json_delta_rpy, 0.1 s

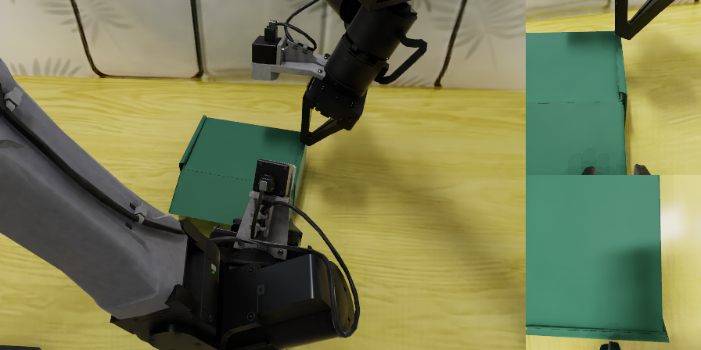R 307 -57 86, -9 40 -91, 96 -22 -19, 0. L 179 -19 62, 90 -18 -39, -20 -98 -1, 24. Camera -148 -21 514, 67 3 -75, 5 -100 0

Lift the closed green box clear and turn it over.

{"right": {"position": {"x": 0.2, "y": 0.7, "z": -0.5}, "rotation": {"roll": -0.2, "pitch": -0.3, "yaw": 0.2}}, "left": {"position": {"x": -0.3, "y": -2.9, "z": 0.0}, "rotation": {"roll": -0.2, "pitch": -0.1, "yaw": -0.2}}}
